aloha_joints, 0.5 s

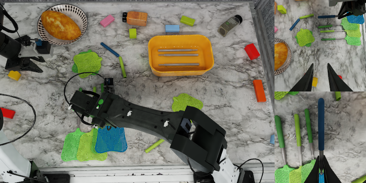R joints 64 123 94 -53 16 63, 236 72 47, 31 -1 -95, 0 -100 1, 9. L joints 10 115 108 -90 27 105, 360 292 172, -4 -46 -89, -100 5 2, 33. Camera 6 -4 850, 36 -2 -93, -2 -100 2
[0.183, 2.009, 1.876, -1.573, 0.468, 1.825, 0.36, 1.111, 2.141, 1.640, -0.919, 0.287, 1.094, 0.09]

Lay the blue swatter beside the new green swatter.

[0.184, 2.010, 1.876, -1.573, 0.469, 1.825, 0.37, 1.111, 2.176, 1.569, -0.812, 0.282, 1.090, 0.00]
